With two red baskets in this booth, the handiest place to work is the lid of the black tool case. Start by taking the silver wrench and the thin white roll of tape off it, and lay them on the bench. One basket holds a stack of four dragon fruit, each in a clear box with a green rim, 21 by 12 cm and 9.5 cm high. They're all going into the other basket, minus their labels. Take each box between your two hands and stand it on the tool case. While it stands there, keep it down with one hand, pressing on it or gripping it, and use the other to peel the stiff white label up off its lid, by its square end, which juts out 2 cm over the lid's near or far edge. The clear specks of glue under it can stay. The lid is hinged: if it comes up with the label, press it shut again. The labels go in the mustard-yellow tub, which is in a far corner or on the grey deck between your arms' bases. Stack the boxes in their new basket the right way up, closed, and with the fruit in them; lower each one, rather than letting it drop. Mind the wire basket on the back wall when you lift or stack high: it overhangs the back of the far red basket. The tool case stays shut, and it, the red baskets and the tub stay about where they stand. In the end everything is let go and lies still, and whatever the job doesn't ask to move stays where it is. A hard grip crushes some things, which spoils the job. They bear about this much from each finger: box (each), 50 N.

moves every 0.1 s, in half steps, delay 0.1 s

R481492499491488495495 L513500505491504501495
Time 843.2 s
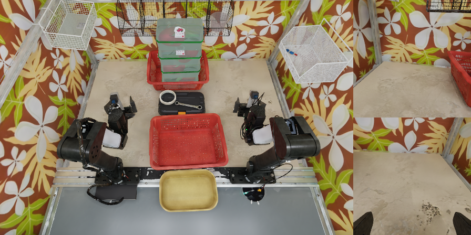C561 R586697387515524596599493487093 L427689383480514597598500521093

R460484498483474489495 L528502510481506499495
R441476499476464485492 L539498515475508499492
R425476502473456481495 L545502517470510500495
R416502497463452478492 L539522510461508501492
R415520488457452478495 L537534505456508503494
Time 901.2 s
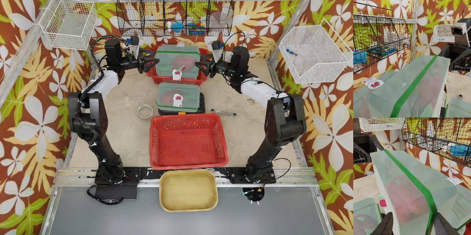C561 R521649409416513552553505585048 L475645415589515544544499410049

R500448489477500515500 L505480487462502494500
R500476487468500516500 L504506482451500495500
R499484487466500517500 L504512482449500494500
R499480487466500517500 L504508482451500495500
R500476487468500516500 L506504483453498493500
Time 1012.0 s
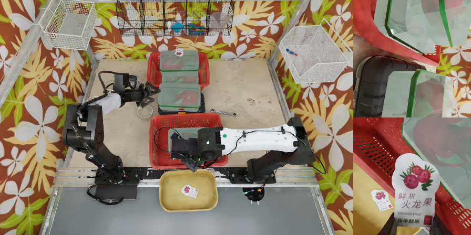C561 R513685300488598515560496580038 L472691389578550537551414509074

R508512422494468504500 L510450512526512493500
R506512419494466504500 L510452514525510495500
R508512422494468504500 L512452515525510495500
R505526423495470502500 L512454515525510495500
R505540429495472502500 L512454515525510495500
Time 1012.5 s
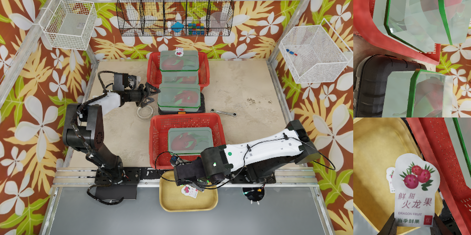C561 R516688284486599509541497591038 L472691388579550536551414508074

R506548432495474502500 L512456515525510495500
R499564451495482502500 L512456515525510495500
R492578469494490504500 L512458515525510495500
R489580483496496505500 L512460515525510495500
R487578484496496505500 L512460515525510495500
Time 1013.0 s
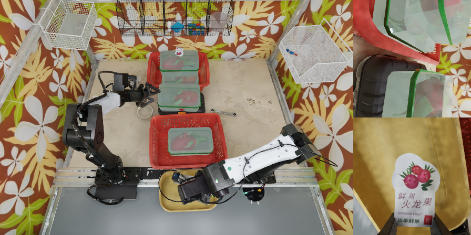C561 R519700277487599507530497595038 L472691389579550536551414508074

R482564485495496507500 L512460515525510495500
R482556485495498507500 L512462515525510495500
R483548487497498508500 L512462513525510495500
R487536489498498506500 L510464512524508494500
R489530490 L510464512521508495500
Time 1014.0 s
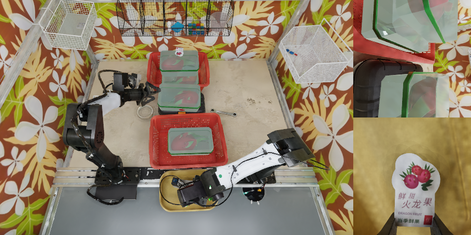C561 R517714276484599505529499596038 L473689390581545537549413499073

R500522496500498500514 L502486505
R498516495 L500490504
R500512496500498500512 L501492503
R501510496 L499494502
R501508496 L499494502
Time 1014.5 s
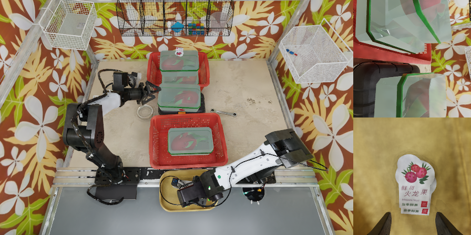C561 R517715275484599505529500596053 L473688390582544537548413496073

R501508496 L499494502
R501508496 L499496502
R503510497
R503508499
R503508499
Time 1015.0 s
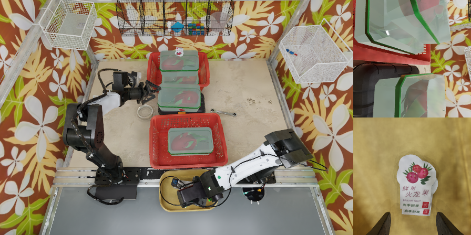C561 R517716275484599505529500596053 L473687391582543537548412496073

R501504498
hold
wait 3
R501468503
R502436501
R502392507499504504500
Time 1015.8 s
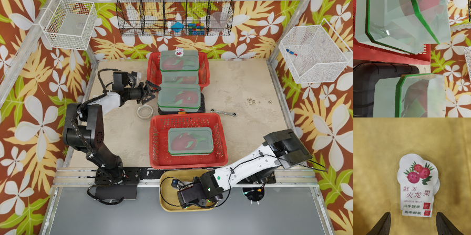C561 R517715275486599506528498596053 L473687391582544537548412497073

R501354513495506507500
R517352545492516516500
R535370577491526518500
R552414596492532516500
R551444592492530516500
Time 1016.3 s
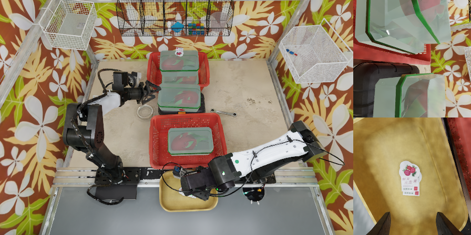C561 R517690284472596503539508592053 L473688390582544537548412497073

R543470569491524514500
R539480568491522514500
R529478571489522519500
R524476562490520520500
R518474562489520524506
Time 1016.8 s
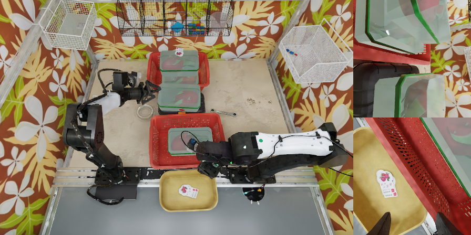C561 R525685301463593506557517581053 L473687390582544537548412497073

R511474564490518528506
R506478560490516526500
R500476562491516531500
R493474564490516533500
R492476557493514531500
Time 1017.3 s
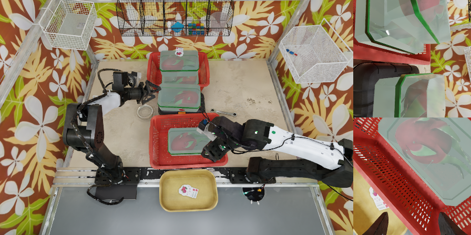C561 R529684316454588507568530567059 L473687390582544537548412497073

R490474560494514534500
R487474563495514537500
R487474559496514535500
R481474563496516535505
R478476571495516537505
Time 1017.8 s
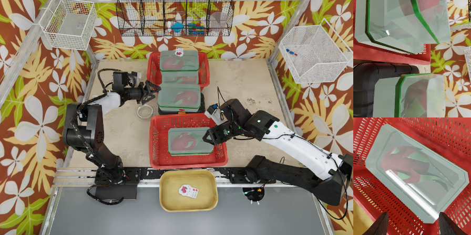C561 R530683329443582511573543553061 L473687390582544537548412497073

R479476563496514533500
R481476570498518535500
R477472573499520538500
R480474565498518533500
R483474575498522533500
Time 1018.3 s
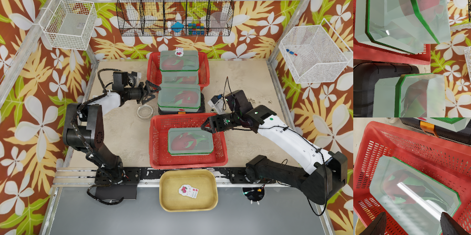C561 R530683343434573517573557538063 L473687390582544537548412497073

R482470583497526537500
R484470573498522533500
R488472579498526535505
R488468583498526535500
R489470575498522533500
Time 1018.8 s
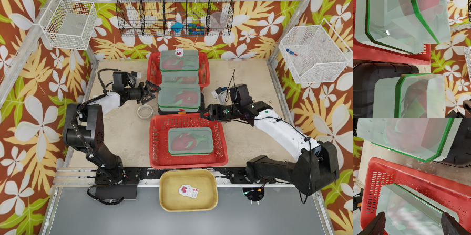C561 R529683357428564525569569522068 L473687390582544537548412497073

R497472584498526533500
R500468587499528536500
R501470579501524532500
R510474576502522530500
R514476567502520529500
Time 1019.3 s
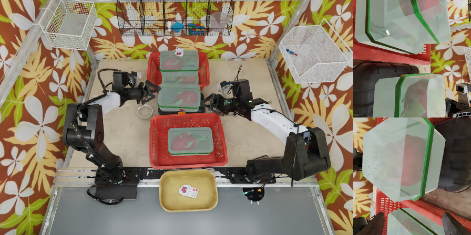C561 R530684371425556535561579506068 L473687390582544537548412497073

R519478563503518527500
R516480555504516525500
R511476545505510521500
R500478534506508517500
R494482528505506515500
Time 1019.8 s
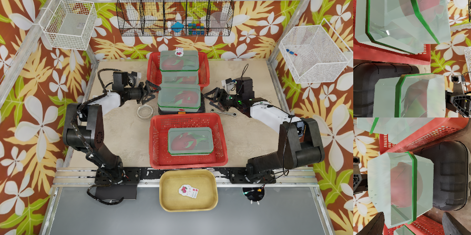C561 R534685380424549542553585497068 L473687391582544537548412497073

R491486524506504513500
R491490524507504511500
R490490522507504511500
R490488522507504511500
R489486519507504509500
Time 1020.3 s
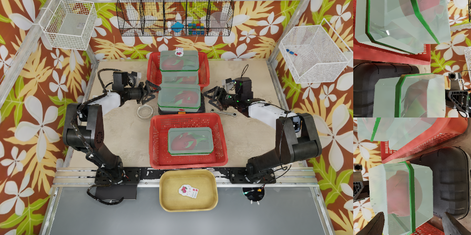C561 R533687383423547544550587494068 L473687391582544537548412497073

R492484516508504507500
R495482513509502505500
R498482512507502505500
R498482512507502505500
R498484510507502505500
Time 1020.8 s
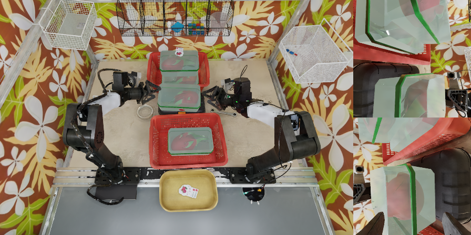C561 R532687384423546544548587494068 L473687391582544537548412497073

R498484510508502503500
R499486508506502502500
R500490506
R500492504
R499494502
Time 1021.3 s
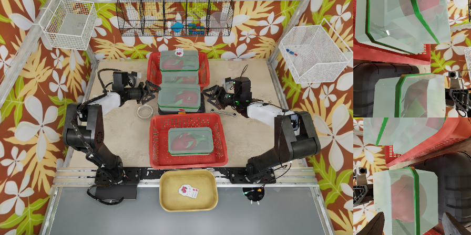C561 R532686385423544546547588496068 L473687391582544537548412497073

R499496502
R499496502
R500496500
R500496500
R500496500
R500496500
R500496500
R500496500
R500496500
hold
R479498499 L508502495
R465500498502498501500 L514504490500498500500
R456500497 L515506488
R464500504 L518508485
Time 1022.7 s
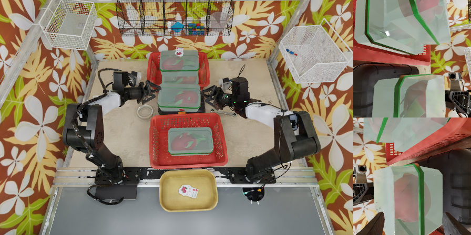C561 R527685383422543545547588497068 L474687390582543538548413496073

R473504509 L519514488
R479508511 L521516491
R482508513 L518516492
R487506512 L514516492
R487506512 L512518492
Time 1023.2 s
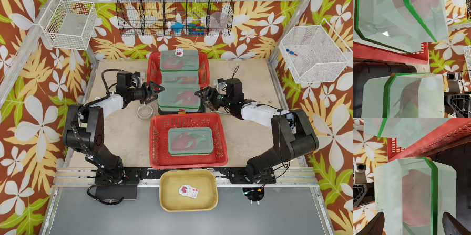C561 R523686383422543545547588497068 L478686390582543539548413495073

R491504512 L510518491
R494504511 L508518490
R495502509501500503495 L508516490496500500495
R493502508501500503495 L507516488496500500495
R493500508501498503490 L509514488496502499490
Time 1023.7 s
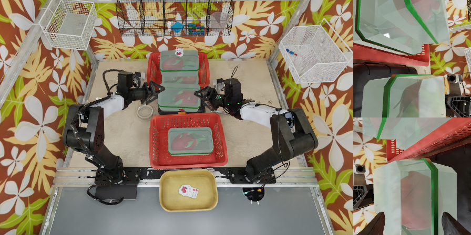C561 R523687384423544546548588496064 L478687391580544541550413496069

R493498506501498503490 L509512486494502498490
R493496502501498503490 L512510485495504496490
R492496499501496503490 L514504484495506496490
R491498495499496502490 L514502484496508494490
R490500492499494502490 L516498485496510494490
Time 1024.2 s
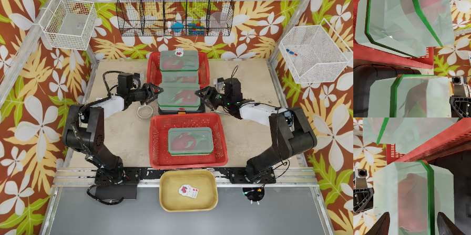C561 R523686386424543549548588496054 L477689391578545543551414498055

R489502490497494501490 L517498483496510494495
R488504487497492501490 L518500481496510494490
R487504484497492503490 L518500479496512494490
R487504484495492502495 L518500481496510494495
R485506482495490502490 L518502479494512493490
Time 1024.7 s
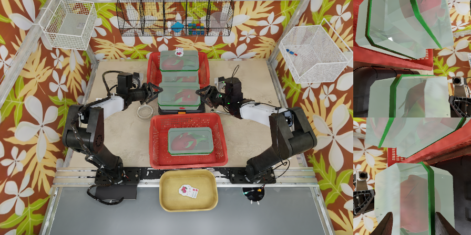C561 R524686387425542550547588497049 L476688391578545544551414498050

R485506482495490502495 L518504479493512495495
R485506482495490502495 L520502480493512495495
R492502482495490502495 L514500480493512495495
R496500482495490502505 L510498480493512495505
R496500482495490502500 L510498480493512495500
R496500482495490502500 L510498480493512495500
R496500482495490502500 L510498480493512495500
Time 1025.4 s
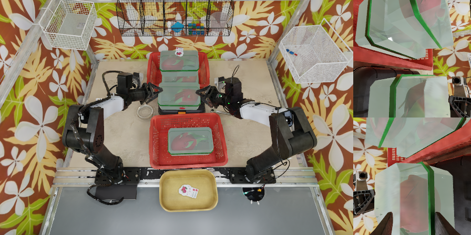C561 R524686387425542550547588497048 L476688391578545544551414498049

R494500481495490502500 L510498480495512496500
R494500483495492502500 L509498482495510496500
R494500483495492502500 L507498486497508497500
R495500485496494500500 L509498488499508497500
R494500487496494500500 L508498490499506497500
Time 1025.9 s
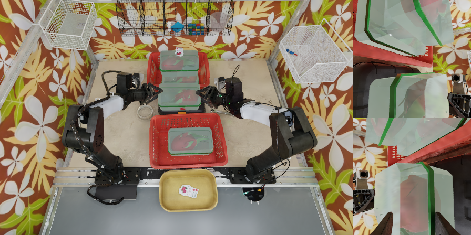C561 R524686386424542549547588498048 L476688390579545541550413499048

R494500487496496500500 L509498493501506498500
R494500487496496500500 L508498495
R494500487495496502500 L508498495
R494500487495496502500 L508498495
R494500487 L508498495
R494500487 L508498495
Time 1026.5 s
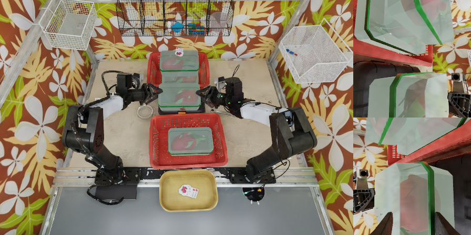C561 R524686386423542548547588498048 L476688390579545541550413499048

R494500487 L508498495
R494500487 L508498495
R494500487 L508498495
R496464488 L507460494
R496426488 L507424494
R500390483 L507386488
R503360482 L508356490512504496500
R511368453508498501500 L515362461516502497500
R520392422506498502500 L522384429514500497500
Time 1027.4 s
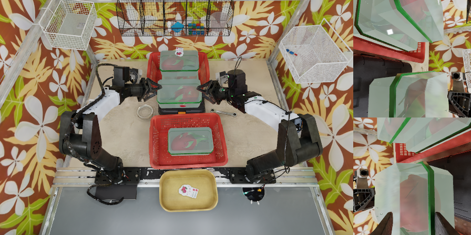C561 R524670383422544545547588496048 L477673386580546538550413502048

R525438405502496501500 L527430410509498499500
R522470406 L526462412506496500500
R520498411 L524490419504494501500
R518508417 L523500427504492501500
R517504419502500501500 L523496432508492501500
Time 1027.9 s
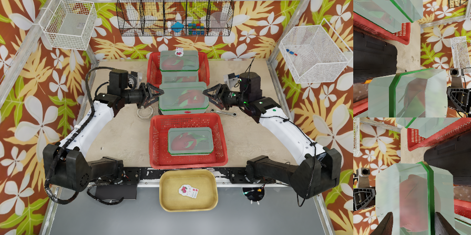C561 R529662364421544543547588496048 L482665365581546536548413503048

R517498421504498500500 L522488436513490500500
R511494453506500500500 L516486468515490501500
R510496455 L516486470515490499500
R512498449506500502500 L517488466517490500500
R515500431 L521490448517490500500
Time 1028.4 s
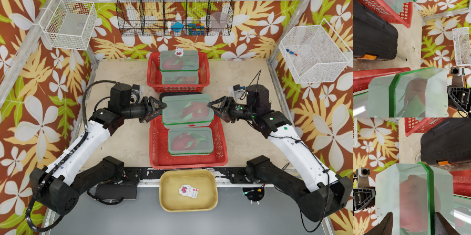C561 R533663350421545541548588496048 L485666350580547536549413505048

R510494450508500503500 L517482470519490501500
R510504455 L516492474517490500500
R510514455 L516502474516486497500
R516522446504502501500 L519510466516486497500
R511540464 L516532487516486497500
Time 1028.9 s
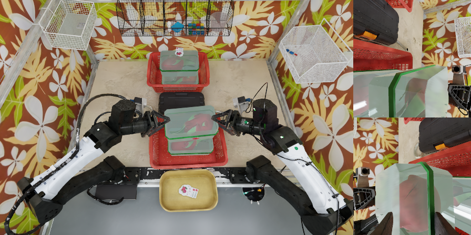C561 R536664335419544539548588500048 L489668333581548535550413504048

R506558489503504503500 L507544515518484496500
R503552510503508503500 L504536536518482496500
R500536517507508505500 L503520544524482494500
R500518523513508505500 L503502550527480491500
R501518526517508506500 L503496556528478487505
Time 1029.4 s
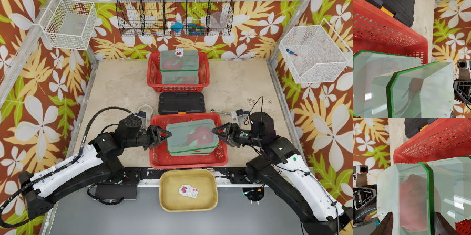C561 R537676331419547536549587496048 L489681328580551531553415504045

R500528523515508506500 L503506556526478488500
R499526521511506506500 L501506556521478491500
R500500500500500500500 L500500500500500500500
R500500500500500500500 L500500500500500500505
hold
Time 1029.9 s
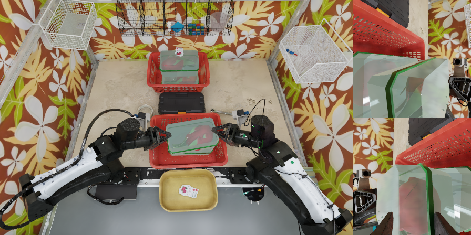C561 R537677332419543540548588502047 L489681327582548531550414501042

R497504501 L498500506
R499506502 L500500511502494501505
R501506503 L500500513502494501500
R500506504 L501500515502494501500
R500506504 L501500515502492501500
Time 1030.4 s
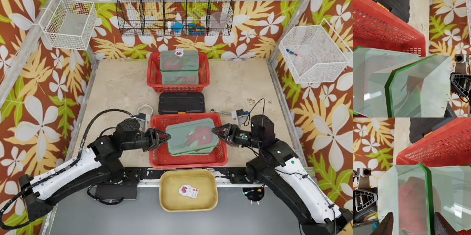C561 R537677332419543539548588504047 L489681325583549528550414501037

R502506505 L499502519504490501505
R502506505 L498502523504488501500
R502506505 L496502528506486502500
R502506505 L496502528506486502500
R502506505 L492500527504486501516
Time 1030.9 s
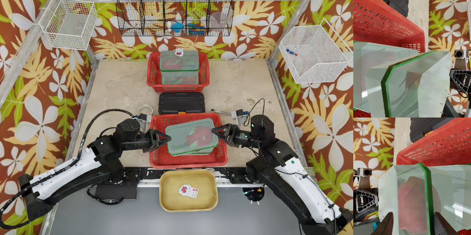C561 R537677331418543539547588503047 L490681324583549526550414500036

R502506505 L486496527506486502516
R502506505 L478502526501484498527
R502504505 L469514520497482497517
R504504506 L470526519493478495514
R504502506 L477532517490478492505
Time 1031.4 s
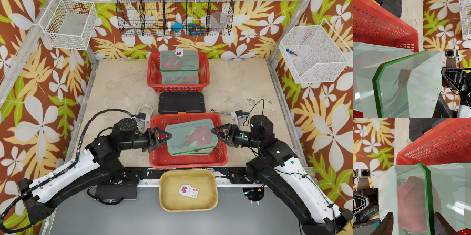C561 R536677331418542538546589500047 L488680324586545525546411501069

R504500506506502496500 L495514524495478492500
R504500506506502496500 L507500533500478494500
R504500506506502496500 L513488539507480494500
R504500506506502496500 L514488543508478495500
R503500503 L510486548510476495500
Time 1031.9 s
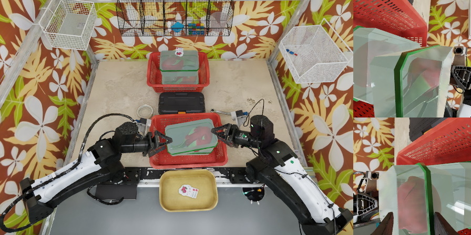C561 R536677331418542538546589500047 L490684321587546520545411507071

R503502503 L504486546510476495500
R503502503 L500486545510476495500
R505502504 L499486544512476496500
R505502504 L497486544512476496495
R503502503 L495490543510476497495
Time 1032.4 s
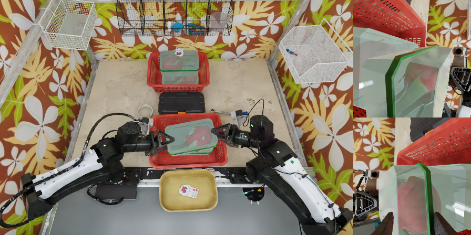C561 R536677331418542538546589502047 L492683322587545521544411507070

R503502503 L493490542510476497490
R504502501 L493488542510476497490
L493486542512476496490
L494488540511478498490
R500504496 L493490536510480497490
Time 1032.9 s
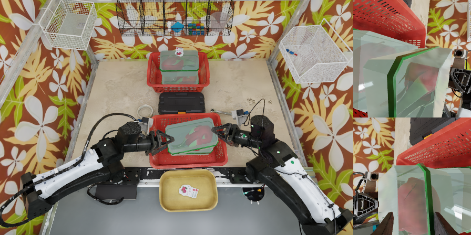C561 R537677333420542542548588503047 L492683323586544524544410508057

R496504492495496502500 L493492530509484499490
R495504490493494502500 L496494522507488498490
R493504489493494502500 L497496518504490500490
R494504487495494502500 L496496516504492500490
R494504487495492502500 L497498514504492500490
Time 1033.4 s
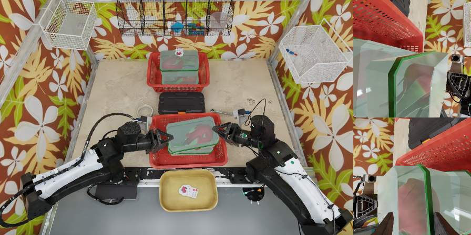C561 R538677334421542544548588502047 L492683325586543528543410507050

R492504486493492502500 L497498514504492500495
R492504486495492502500 L498498512504494500490
R492504486495492502500 L498500512502494501490
R492504486495492502500 L498500512502494501495
R492504486495492502500 L498500510502494501495
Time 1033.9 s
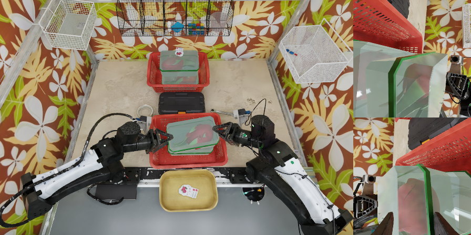C561 R538677334421542544548588502047 L492682325586543529543410507048

R492504486495492502500 L495496509502494501495
R492504486495492502500 L492494510502494501505
R492504486495492502500 L492494510502494501500
R492504486495492502500 L493494508
R492502488495492502500 L493494508
R493502489496494500500 L495494509
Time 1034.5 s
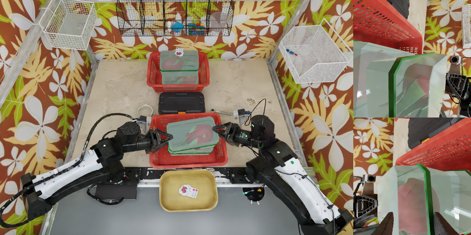C561 R538677334420542543548588501047 L491682326586543529543410507048

R493502491497494501500 L495494509
R495502492497494501500 L495494509
R495502492497494501500 L495494507
R495502492497494501500 L497494508
R495500492 L497496508
R495500492 L497496508
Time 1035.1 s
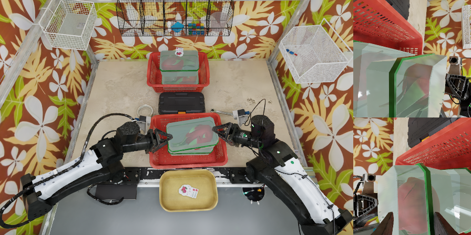C561 R538677333420543542547588500047 L491682326585543530543410507047

R496500494 L498496506
R496500494 L498496506
R496500494 L498496506
R496500494 L499496504
R495500496 L500496504
R497500497 L500496504
R497500497 L500496504
R495500496 L500496504
R495500496 L500496504
R497500497 L500496504
R497498497 L500496504
R495500496 L500480504
R495500496 L500464504
R497498497 L500454506
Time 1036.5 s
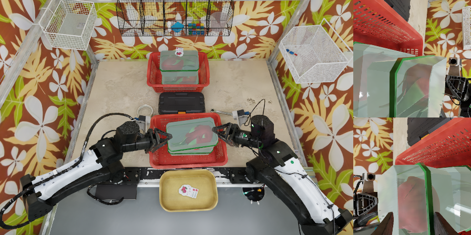C561 R537678332419543540547588498047 L490682326584545530544411509047

R498496499506500500500 L503446510503502497500
R498492506511506500500 L504448518507506494500
R500492511510510502500 L506450524507510492500
R503492516510516502500 L510456525508516490500
R503492520511518504500 L515458523508520490500
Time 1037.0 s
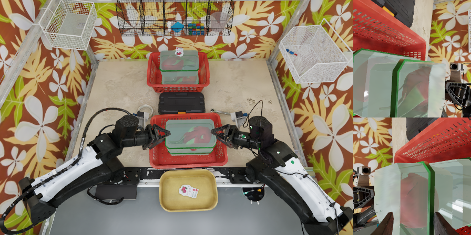C561 R536678331419544539546589496047 L488680330582550529549413510047

R505492521512520502500 L517462517508520490500
R504490523512520502500 L518464509506520489500
R506496524510516502500 L519476501505518487500
R506502524510514502500 L519486494505516487500
R508502524510514502500 L519486488503514486500
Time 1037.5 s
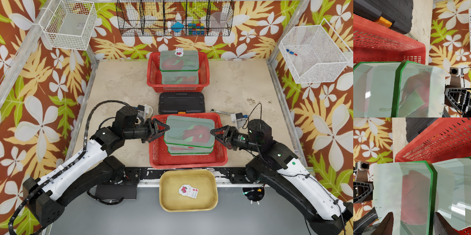C561 R535678330420543542545589496047 L487679335582550528551414506047

R509506522508514501500 L521494484502514488500
R509508522508514501500 L521500482500514487500
R509512522506514500500 L520506482500514487500
R509512522506514500500 L518504481498514489500
R507514522504512501500 L518508479497514490500
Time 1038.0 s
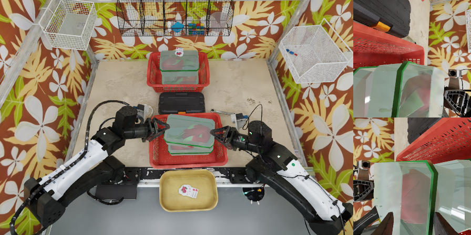C561 R535679330420541543545590498047 L487680337582548530549413504047

R509516522502514501500 L520512475495514492500
R509520522503514499500 L518518475495514492500
R509518521501514498500 L519516473493516491500
R509518521501512498500 L520514469492518493500
R509518521501512498500 L519512466491518495500
